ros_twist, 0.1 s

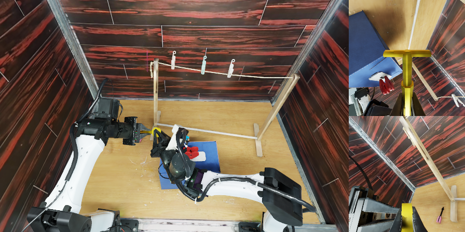R 282 127 313, 90 43 9, 38 -65 -66, 13. L 299 170 290, 38 -66 -64, 85 -3 53, 12. Camera -101 53 893, 63 2 -78, 3 -100 0

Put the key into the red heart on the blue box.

right_twist: {linear: {x: 0.000, y: -0.010, z: 0.020}, angular: {x: 0.08, y: 0.00, z: 0.00}}
right_gripper: {position: 0.005}
left_twist: {linear: {x: 0.000, y: 0.000, z: 0.000}, angular: {x: 0.00, y: 0.00, z: 0.00}}
left_gripper: {position: 0.037}
